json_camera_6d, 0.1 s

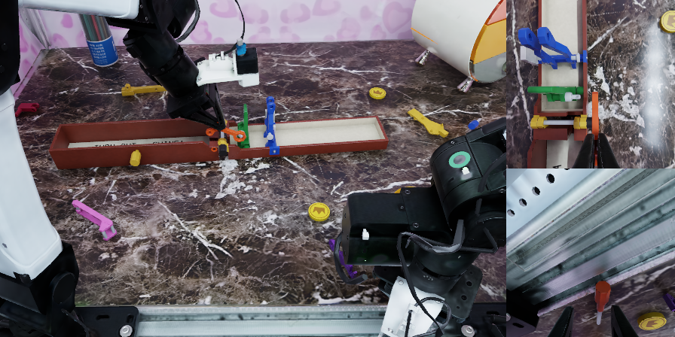R 199 166 535, 7 60 80, -83 -40 38, 31. L -57 -76 686, 49 58 65, 6 72 -69, 5. Camera 540, -2 -70 -72
{"right": {"position": [0.199, 0.166, 0.535], "rotation": [-0.547, 0.692, -0.471, -0.834, -0.404, 0.376], "gripper": 0.031}, "left": {"position": [-0.057, -0.076, 0.686], "rotation": [0.868, -0.378, -0.321, 0.061, 0.724, -0.687], "gripper": 0.005}}

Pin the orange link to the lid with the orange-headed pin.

{"right": {"position": [0.193, 0.170, 0.544], "rotation": [-0.557, 0.682, -0.474, -0.829, -0.427, 0.361], "gripper": 0.029}, "left": {"position": [-0.057, -0.076, 0.686], "rotation": [0.868, -0.377, -0.323, 0.059, 0.725, -0.687], "gripper": 0.000}}
